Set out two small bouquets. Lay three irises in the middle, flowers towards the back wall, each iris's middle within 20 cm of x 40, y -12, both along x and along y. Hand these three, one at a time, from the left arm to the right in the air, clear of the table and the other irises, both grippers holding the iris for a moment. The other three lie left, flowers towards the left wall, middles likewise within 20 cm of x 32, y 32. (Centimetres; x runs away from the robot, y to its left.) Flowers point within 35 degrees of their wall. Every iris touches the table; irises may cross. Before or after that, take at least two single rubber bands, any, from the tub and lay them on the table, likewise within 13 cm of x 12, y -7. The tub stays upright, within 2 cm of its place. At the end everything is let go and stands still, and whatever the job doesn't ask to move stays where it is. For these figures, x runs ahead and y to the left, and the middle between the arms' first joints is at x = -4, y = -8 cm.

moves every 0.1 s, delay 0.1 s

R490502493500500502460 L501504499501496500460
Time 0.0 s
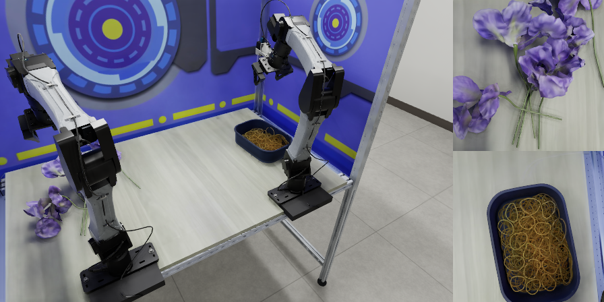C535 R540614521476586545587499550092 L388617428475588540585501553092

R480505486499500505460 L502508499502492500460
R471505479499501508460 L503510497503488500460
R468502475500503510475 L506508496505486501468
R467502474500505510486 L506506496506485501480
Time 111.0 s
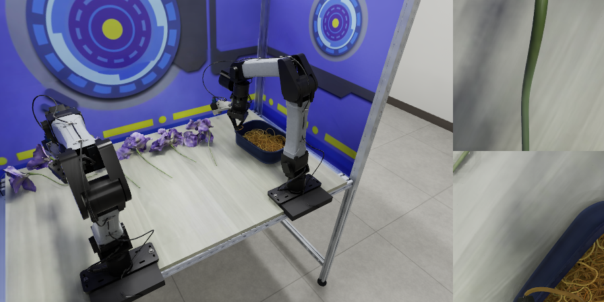C535 R514662511489599501530502595001 L394651418467593518552502585002

R480502465501496499500 L487504489499482499499
R488502475 L490504491499485499499
R489503475502499499500 L491507492499485499499
R486503472502498499500 L491509492499484499499
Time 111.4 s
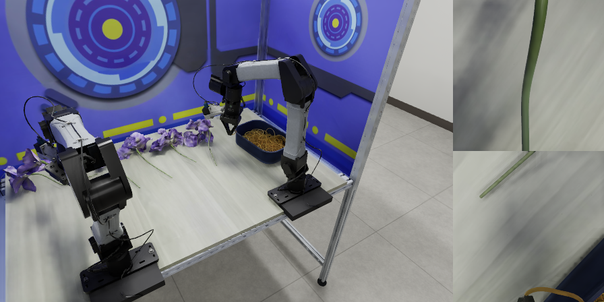C535 R507662502489599500525502597001 L392651416465592515540501591002

R481503466502496498500 L491512491498481499499
R489502477502498498500 L492512492498485499499
R489502478502499498500 L493515492498484499499
R485502475503499499500 L495518493498484499499
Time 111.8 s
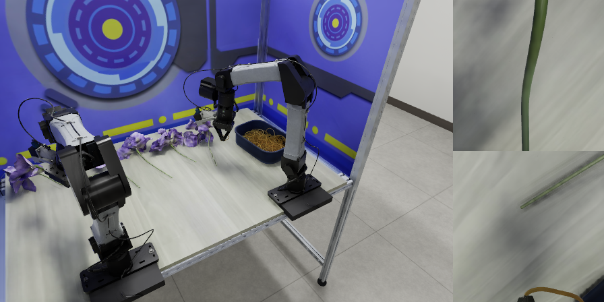C535 R501662492489599499520503598001 L390651415463592510528500596002

R479502468503497499500 L495522492497482498499
R486502480503498499500 L498522491496486498499
R484502482503499499500 L499524491496485498499
R479503480503498499500 L499525491496484498499
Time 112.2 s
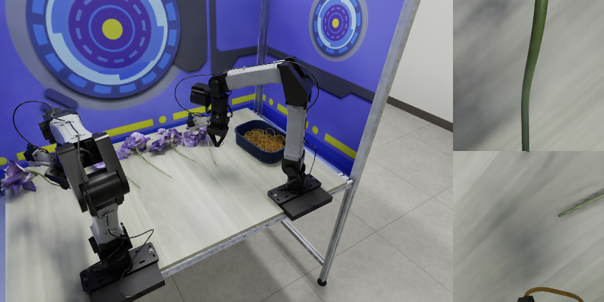C535 R496662482489599499515503599001 L388653415461592506513499599002

R473503472503496499500 L500528492496482497499
R482504482503498499500 L501524492496486497499
R483508483503499499500 L501524492496486498499
R480512480503498499500 L500525491496485498499
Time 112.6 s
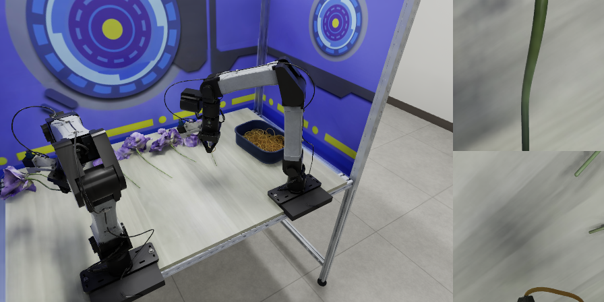C535 R489662473490599498510503599001 L388657414461592501499499600002

R475515474503496499500 L501528490496483498499
R477521474502496499500 L501529490496482498499
R478525476503496499500 L501529490496482498499
R479528477503496499500 L501530489495481498499
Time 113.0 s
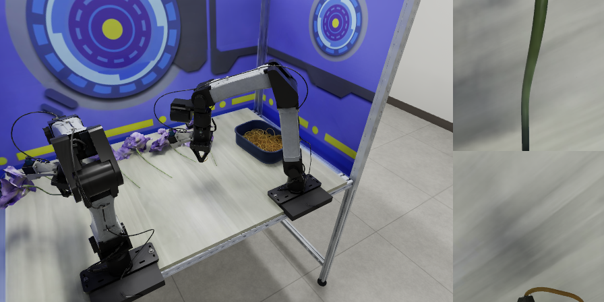C535 R482667463490599497505503600001 L387661414462592495484499599002

R487521485503498498500 L502525489495486498499
R488523488503498499500 L503525489495487498499
R486527488503498500500 L503527490495486498499
R485535483502496499500 L503532489495485498499
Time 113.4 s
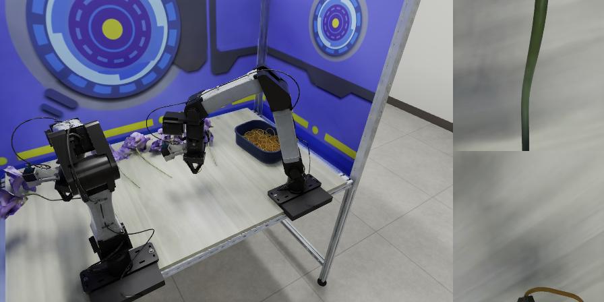C535 R476674457490599496501504600001 L387665414464593489470499595002

R492542484502496497500 L503539488495486498499
R496545488502497496500 L504544487495487498499
R502539492502498495500 L505540486494490497499
R508535496502499495500 L506539485493493497499
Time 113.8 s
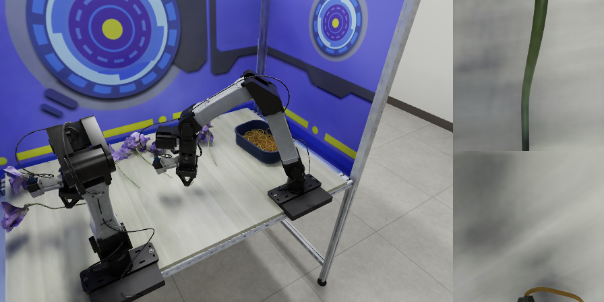C535 R470684451488599496497504600001 L386674414466593485458499591002

R509528499503499496500 L505537487494496498499
R510524501503500496500 L506536486494497498499
R510523501503500496500 L508533484493498497499
R510521501502499496500 L507527485493499497499
